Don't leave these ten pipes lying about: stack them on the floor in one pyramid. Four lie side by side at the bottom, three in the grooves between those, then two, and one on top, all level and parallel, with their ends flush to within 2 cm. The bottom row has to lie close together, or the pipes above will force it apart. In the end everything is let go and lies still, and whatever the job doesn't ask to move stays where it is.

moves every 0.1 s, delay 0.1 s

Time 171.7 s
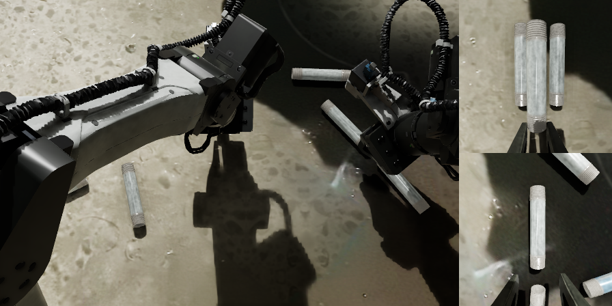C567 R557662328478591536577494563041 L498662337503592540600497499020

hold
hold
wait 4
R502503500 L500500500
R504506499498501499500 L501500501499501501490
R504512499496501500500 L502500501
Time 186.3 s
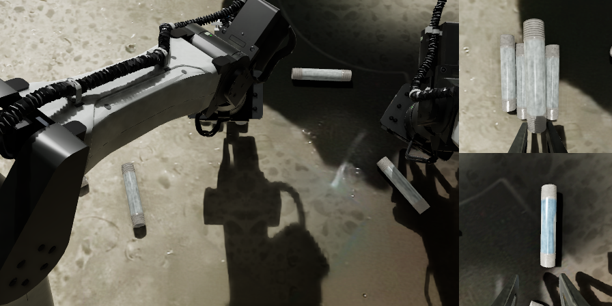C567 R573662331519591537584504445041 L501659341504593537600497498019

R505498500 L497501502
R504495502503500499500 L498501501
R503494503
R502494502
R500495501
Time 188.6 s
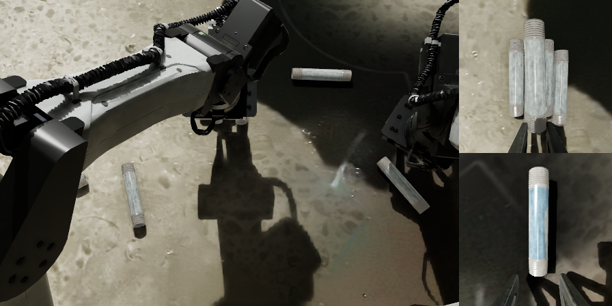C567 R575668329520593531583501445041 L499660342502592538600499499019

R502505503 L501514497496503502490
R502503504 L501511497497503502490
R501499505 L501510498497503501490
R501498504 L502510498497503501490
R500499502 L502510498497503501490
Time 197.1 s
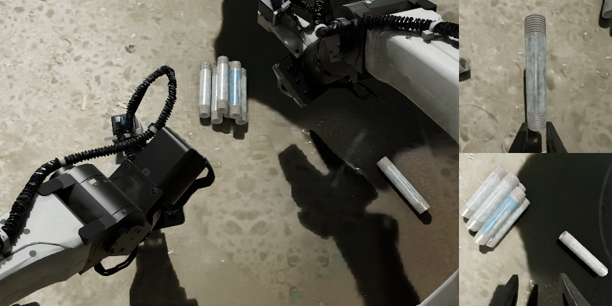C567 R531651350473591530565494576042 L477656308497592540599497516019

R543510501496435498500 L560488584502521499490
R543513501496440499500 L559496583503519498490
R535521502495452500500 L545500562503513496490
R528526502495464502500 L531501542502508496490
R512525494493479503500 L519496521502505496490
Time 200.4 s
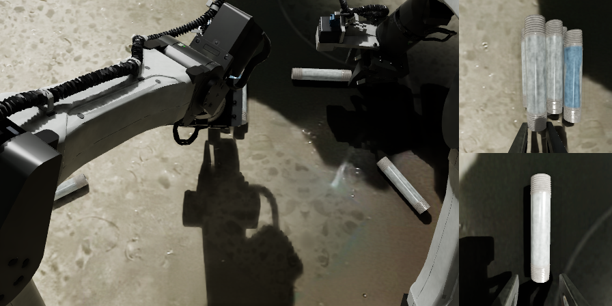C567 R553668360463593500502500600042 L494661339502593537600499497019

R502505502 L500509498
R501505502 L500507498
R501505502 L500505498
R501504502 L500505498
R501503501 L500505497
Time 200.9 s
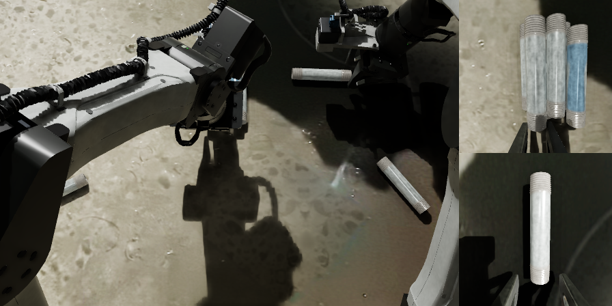C567 R554669361463593500502500600042 L494662339502593537600499497019

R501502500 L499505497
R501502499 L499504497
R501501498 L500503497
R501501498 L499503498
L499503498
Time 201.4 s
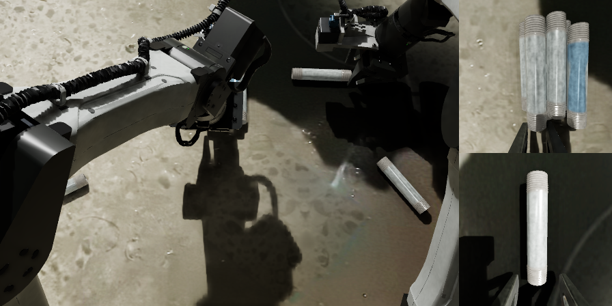C567 R554669361463593501502499600042 L494663339502593536600500496019

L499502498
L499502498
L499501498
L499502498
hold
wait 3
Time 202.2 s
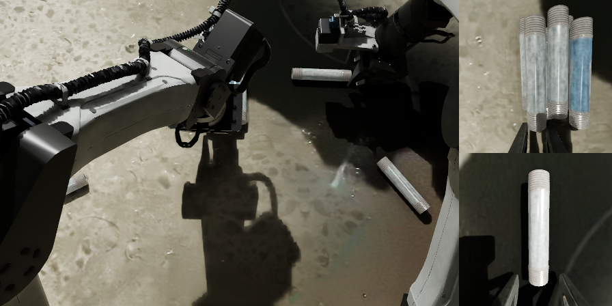C567 R554669361463593501502500600042 L494664338501594535600500496019

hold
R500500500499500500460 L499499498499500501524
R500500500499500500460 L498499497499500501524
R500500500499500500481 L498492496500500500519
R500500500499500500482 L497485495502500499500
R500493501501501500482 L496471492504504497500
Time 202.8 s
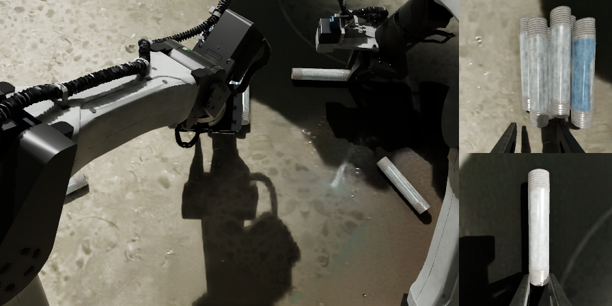C567 R554669361463593501502500600019 L494664338501594535600500496041

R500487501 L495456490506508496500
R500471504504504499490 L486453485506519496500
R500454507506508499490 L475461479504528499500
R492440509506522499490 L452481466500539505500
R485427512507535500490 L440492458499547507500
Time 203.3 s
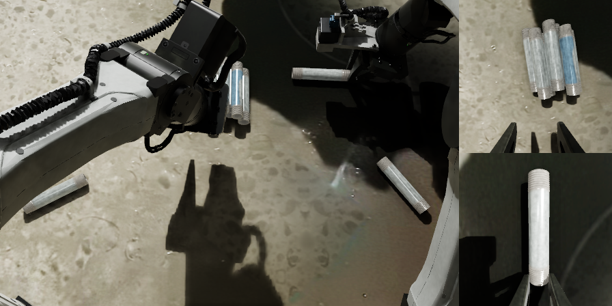C567 R554668361463593501506501600019 L488653334511591540598498479041

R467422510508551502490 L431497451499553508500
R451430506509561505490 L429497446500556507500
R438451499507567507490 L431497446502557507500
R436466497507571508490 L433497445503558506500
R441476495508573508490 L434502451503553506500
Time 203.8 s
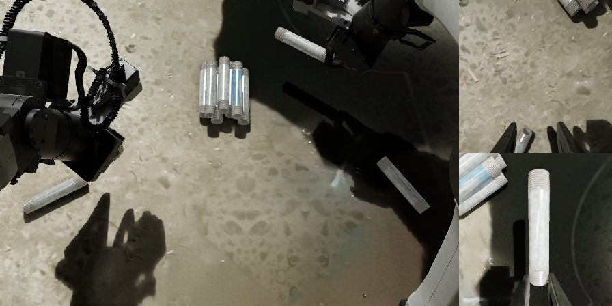C567 R539651355472594519560502580019 L455653319519593532576507435041

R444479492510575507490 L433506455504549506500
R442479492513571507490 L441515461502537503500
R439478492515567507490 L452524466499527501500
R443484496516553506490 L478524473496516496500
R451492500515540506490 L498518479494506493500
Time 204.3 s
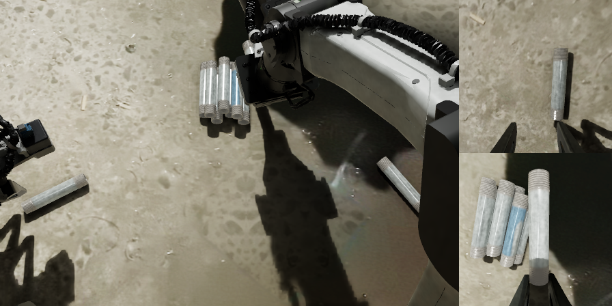C567 R514654342493596529598501522019 L424658307520594527549515414041

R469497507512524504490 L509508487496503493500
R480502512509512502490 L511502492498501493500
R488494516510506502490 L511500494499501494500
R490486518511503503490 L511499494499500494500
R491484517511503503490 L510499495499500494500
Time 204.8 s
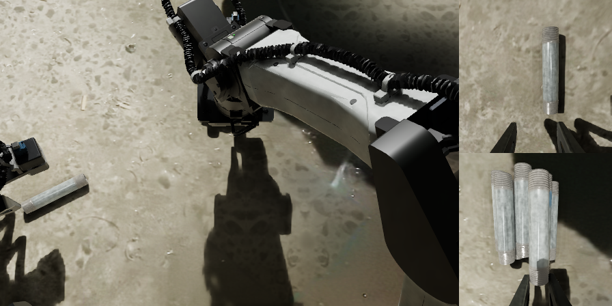C567 R505659337499595531600500501019 L423662304523595524545511411041

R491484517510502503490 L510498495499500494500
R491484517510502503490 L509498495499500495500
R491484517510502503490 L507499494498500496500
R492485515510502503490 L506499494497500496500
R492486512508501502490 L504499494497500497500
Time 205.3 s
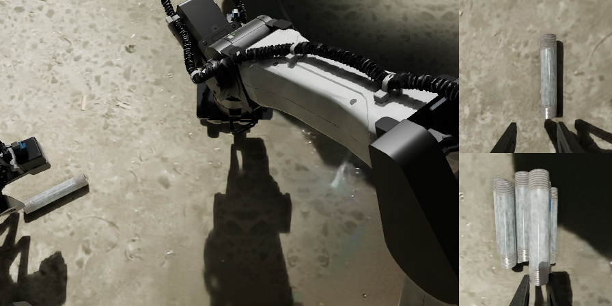C567 R504658339499594534600501500019 L425661304526593525545511412041

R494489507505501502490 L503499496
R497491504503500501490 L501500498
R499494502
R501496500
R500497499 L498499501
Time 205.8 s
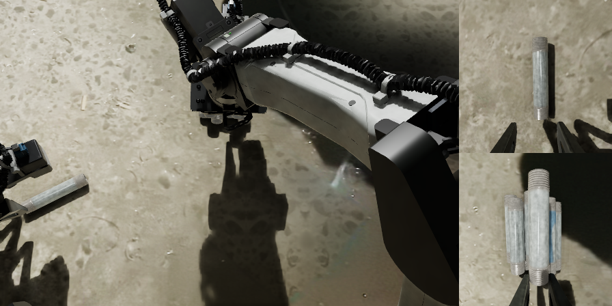C567 R502656342498592539600502499019 L426661303528593522546507411041

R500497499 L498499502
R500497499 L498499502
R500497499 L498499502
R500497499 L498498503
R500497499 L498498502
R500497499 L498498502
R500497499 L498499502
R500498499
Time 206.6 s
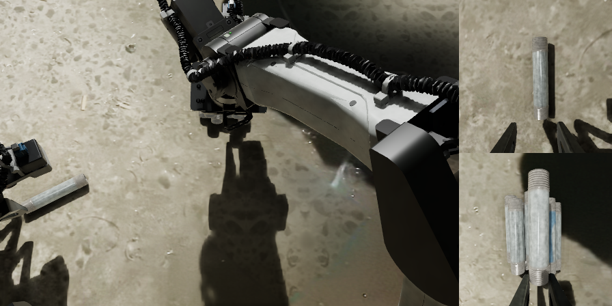C567 R502655342498592539600502499019 L426661303528593522546507411041

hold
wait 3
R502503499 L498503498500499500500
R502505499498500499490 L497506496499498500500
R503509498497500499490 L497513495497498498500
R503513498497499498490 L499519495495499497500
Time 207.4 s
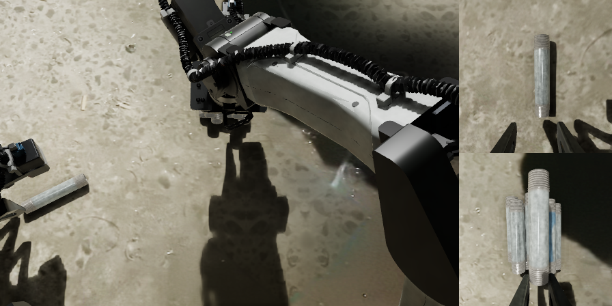C567 R502655342498592539600503499019 L425661302528593522547507412041

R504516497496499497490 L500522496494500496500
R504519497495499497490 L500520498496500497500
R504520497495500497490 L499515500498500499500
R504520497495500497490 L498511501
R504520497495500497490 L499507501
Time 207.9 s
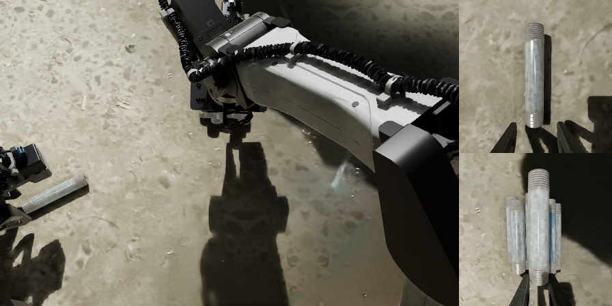C567 R502655342498592539600503499019 L425667301534593515548497412041

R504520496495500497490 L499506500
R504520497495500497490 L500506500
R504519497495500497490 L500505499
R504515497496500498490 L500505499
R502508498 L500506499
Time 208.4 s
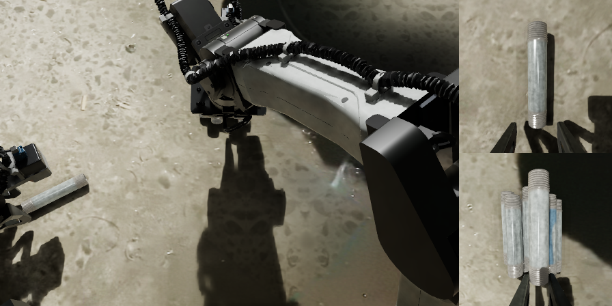C567 R502659341500593537600500499019 L425668301533593516548498412041

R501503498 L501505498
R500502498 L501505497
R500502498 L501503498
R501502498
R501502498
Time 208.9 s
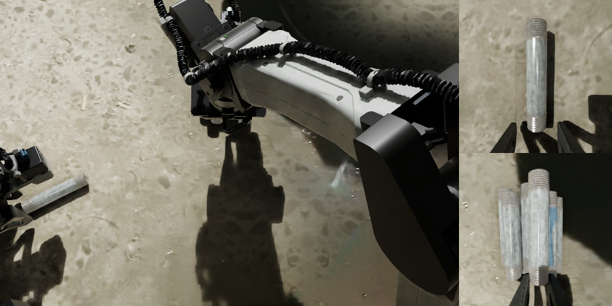C567 R502659341500593536600500499019 L425669301533593516548498412041

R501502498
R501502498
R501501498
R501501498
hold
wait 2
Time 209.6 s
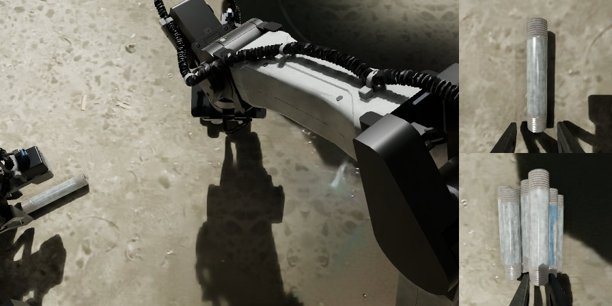C567 R503660341500594535600500500019 L425669301533593516548498412041

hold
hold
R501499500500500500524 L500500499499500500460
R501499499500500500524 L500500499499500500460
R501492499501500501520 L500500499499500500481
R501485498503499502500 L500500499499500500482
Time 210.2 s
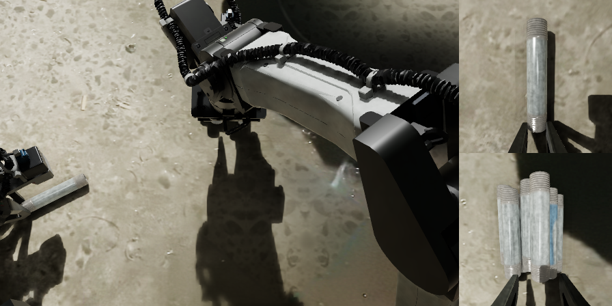C567 R503660341500594535600500500042 L425669301533593516548498412019

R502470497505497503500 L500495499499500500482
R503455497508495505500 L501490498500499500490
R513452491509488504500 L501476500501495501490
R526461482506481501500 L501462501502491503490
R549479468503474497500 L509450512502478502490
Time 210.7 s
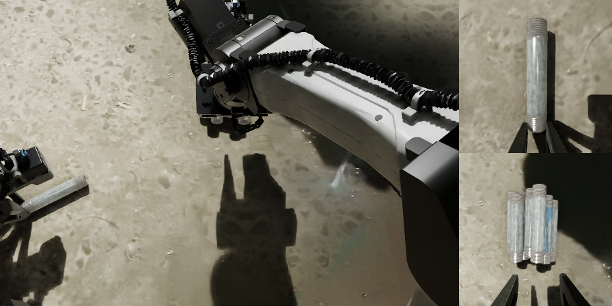C567 R505651338495591540600503506042 L425668300532593516548498413019

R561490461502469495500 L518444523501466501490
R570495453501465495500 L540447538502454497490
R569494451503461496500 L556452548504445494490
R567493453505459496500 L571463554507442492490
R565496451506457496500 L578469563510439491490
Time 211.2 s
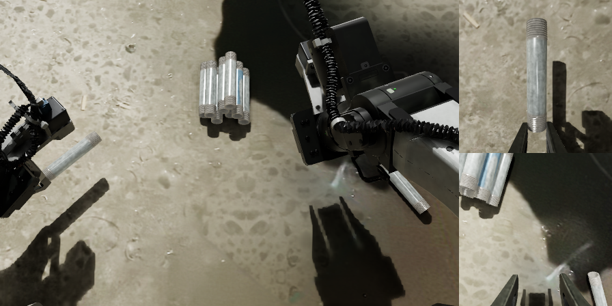C567 R537649322490592538594496535042 L438654308522595522573499432019

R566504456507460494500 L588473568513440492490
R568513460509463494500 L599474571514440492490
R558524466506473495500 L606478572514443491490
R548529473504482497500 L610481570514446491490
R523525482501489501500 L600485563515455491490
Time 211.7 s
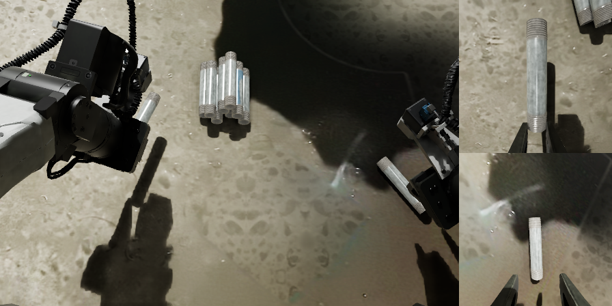C567 R574656304488592538582487556042 L474654323507596526596500474019

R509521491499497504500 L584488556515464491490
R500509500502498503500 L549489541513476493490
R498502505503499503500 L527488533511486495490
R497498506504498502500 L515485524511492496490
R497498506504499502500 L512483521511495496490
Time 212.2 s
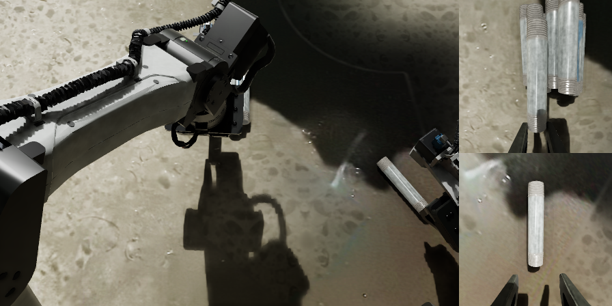C567 R577662301486593535581491558042 L494658333501595530600500495019

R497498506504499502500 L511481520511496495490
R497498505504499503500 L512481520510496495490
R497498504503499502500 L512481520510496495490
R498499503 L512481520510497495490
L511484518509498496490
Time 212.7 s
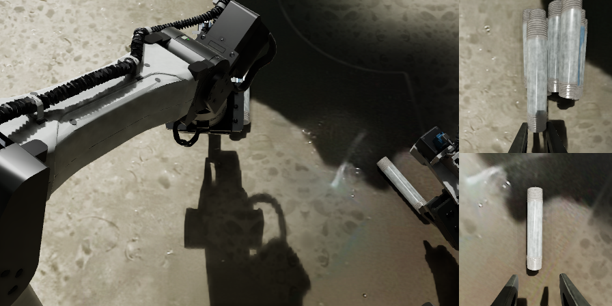C567 R576661302484592537581490558042 L494657334501595532600500498019

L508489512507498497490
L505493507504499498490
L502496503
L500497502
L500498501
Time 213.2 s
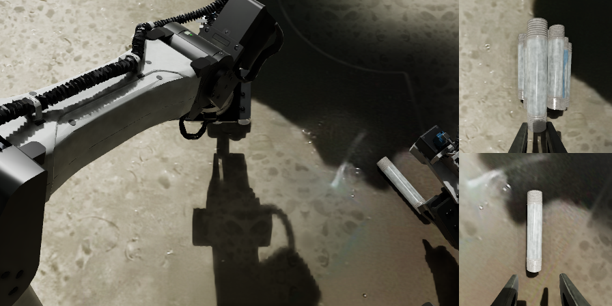C567 R576661302484591538581490558042 L497654338503592539600497499019

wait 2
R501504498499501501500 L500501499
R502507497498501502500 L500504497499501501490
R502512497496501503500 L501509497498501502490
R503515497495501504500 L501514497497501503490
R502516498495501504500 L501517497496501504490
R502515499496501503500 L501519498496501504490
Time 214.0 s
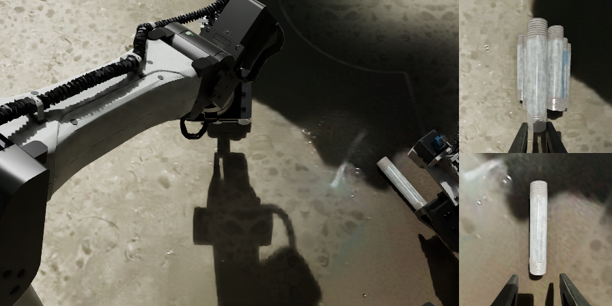C567 R576666301480592533581497558042 L497655338503592539600498499019

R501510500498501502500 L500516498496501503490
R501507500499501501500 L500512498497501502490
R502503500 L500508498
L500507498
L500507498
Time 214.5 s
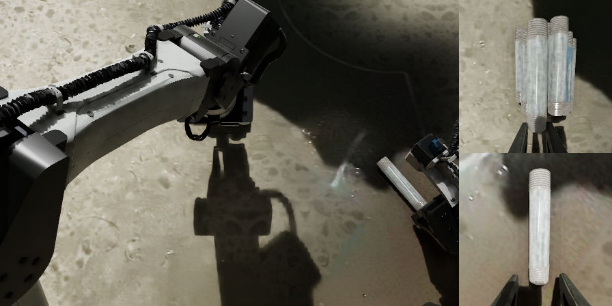C567 R576669301479593530581500558042 L497658338501593537600499499019

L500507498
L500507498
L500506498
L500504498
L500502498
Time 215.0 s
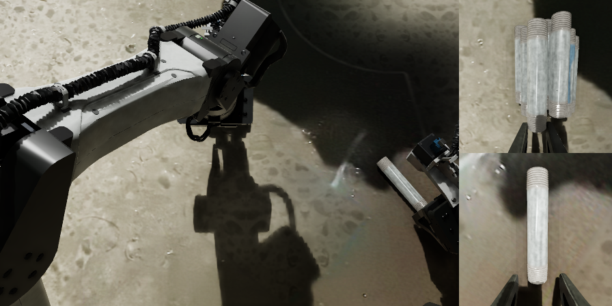C567 R577669301479593530582500558042 L497659338500593536600500499019

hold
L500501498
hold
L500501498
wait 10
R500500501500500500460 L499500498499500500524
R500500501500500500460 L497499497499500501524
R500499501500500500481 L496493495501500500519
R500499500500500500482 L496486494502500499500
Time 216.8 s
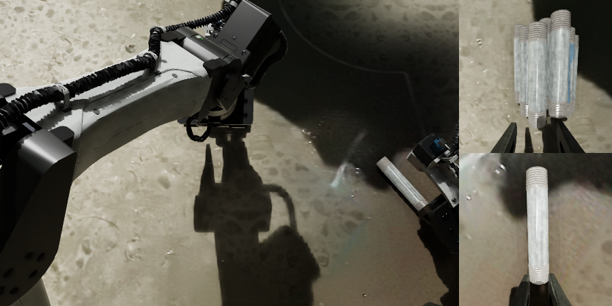C567 R577669301478593530582500557019 L497659338500594535600500499041

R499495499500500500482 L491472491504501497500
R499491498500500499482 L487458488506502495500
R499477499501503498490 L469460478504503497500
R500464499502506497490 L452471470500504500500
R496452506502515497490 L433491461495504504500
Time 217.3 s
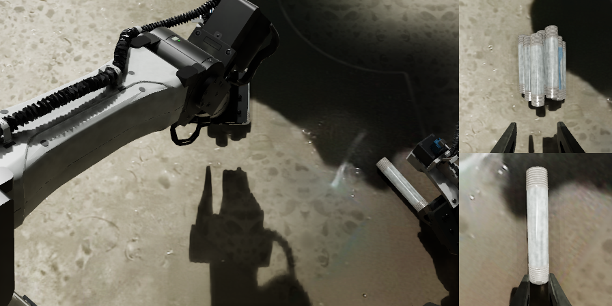C567 R576666301479593532583499556019 L493647334507590543600495495041

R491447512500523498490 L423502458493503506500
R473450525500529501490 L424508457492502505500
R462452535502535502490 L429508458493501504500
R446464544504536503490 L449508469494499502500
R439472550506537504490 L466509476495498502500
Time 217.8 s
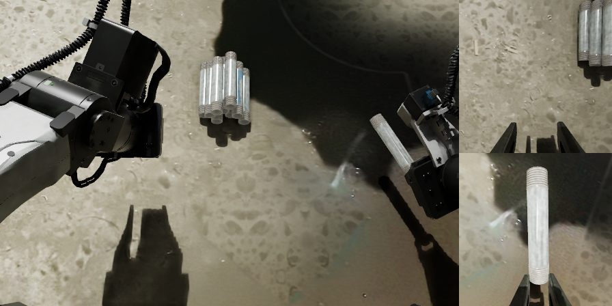C567 R564651309486592537591498542019 L467648321502592539600499497041

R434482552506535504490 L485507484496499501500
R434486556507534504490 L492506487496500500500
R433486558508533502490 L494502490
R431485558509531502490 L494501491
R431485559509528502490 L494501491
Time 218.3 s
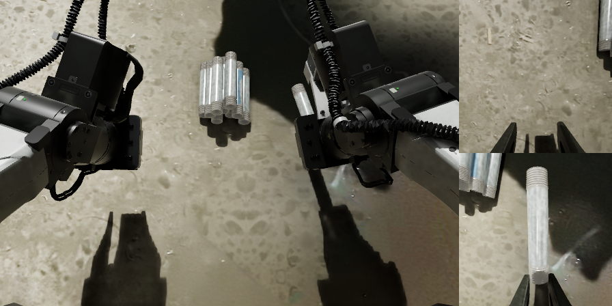C567 R531650321491595531598503520019 L462650319500593537600500498041

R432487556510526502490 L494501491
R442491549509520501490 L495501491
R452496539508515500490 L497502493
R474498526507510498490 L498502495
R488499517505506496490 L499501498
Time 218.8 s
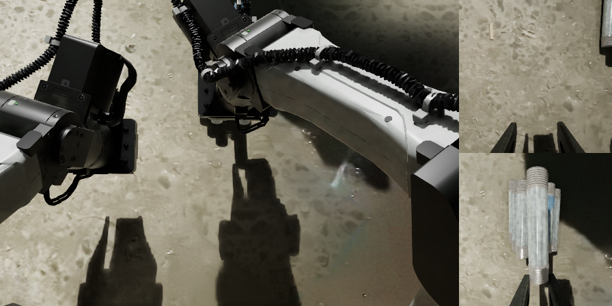C567 R502652337493594534600506503019 L461650317501593536600500498041

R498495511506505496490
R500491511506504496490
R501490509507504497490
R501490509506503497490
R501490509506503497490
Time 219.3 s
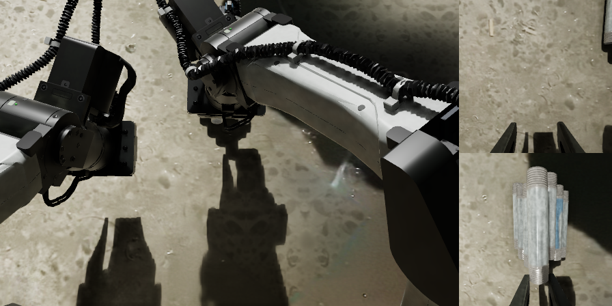C567 R500654338494594534600506501019 L461650316501594534600500498041

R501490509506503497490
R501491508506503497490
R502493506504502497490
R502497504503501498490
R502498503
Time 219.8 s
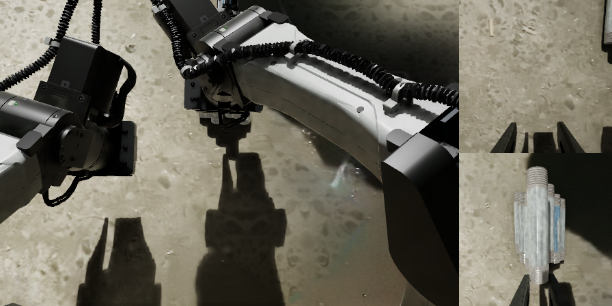C567 R500651340497592539600504499019 L461650316501594534600500498041

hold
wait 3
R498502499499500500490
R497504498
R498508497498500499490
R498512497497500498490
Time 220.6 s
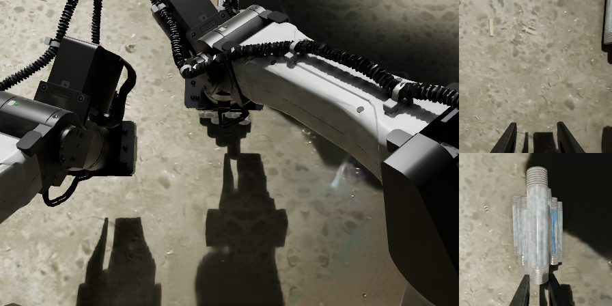C567 R500651340498592539600503499019 L461650316501594534600500498041

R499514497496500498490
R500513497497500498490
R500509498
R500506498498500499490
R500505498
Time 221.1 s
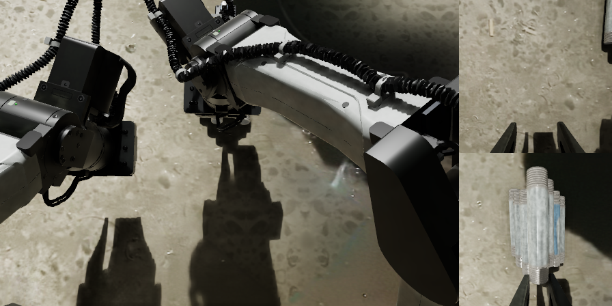C567 R500655340500593537600501499019 L461650316501594534600500498041

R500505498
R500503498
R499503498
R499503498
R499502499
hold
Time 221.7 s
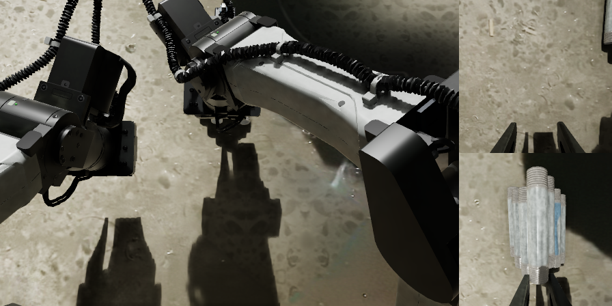C567 R500656339500593536600500499019 L461650316501594535600500498041

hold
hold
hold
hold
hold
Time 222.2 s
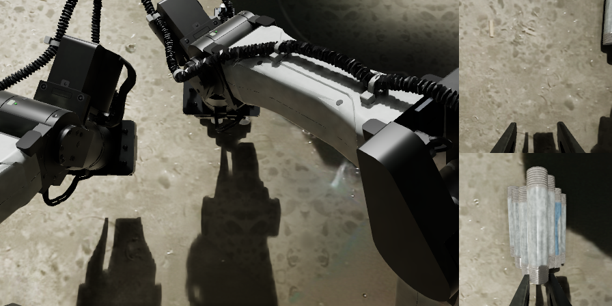C567 R500656339501593535600500499019 L461650316501594535600500498041

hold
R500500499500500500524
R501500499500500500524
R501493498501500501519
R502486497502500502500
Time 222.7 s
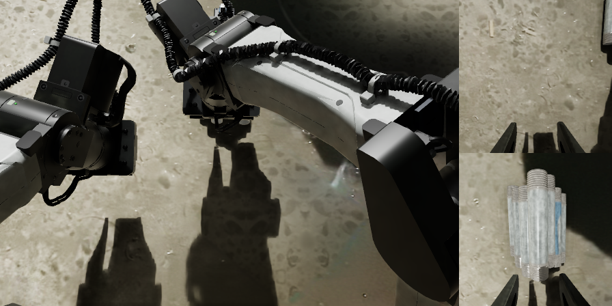C567 R500656339501594535600500499042 L461650316501594535600500498041

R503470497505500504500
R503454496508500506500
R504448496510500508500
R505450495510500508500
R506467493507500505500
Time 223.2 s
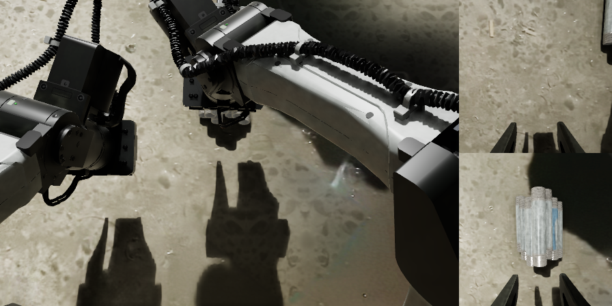C567 R500644339495590543600506499042 L461650316501594535600500498041

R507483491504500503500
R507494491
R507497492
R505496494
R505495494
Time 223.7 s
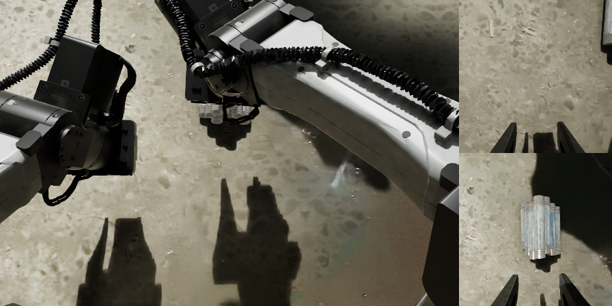C567 R501641339493589545600508499042 L461650316501594535600500498041

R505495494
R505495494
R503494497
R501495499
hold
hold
